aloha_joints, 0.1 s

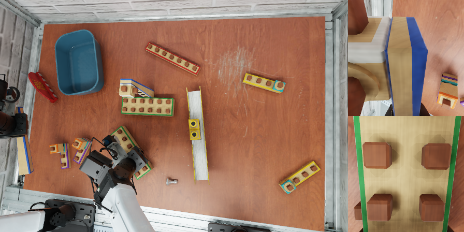R joints 63 120 81 -38 7 20, 220 73 21, 20 15 -97, 66 -75 2, 63. L joints 10 104 87 -81 -26 -6, 288 423 151, -20 41 -89, 19 -87 -45, 20. Camera 318 -181 696, 9 17 -98, 7 -98 -17
[0.170, 1.816, 1.512, -1.409, -0.455, -0.105, 0.22, 1.091, 2.089, 1.409, -0.661, 0.123, 0.351, 0.67]

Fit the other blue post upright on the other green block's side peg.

[0.099, 1.761, 1.629, -1.530, -0.392, -0.163, 0.00, 1.068, 2.044, 1.370, -0.637, 0.064, 0.159, 0.24]
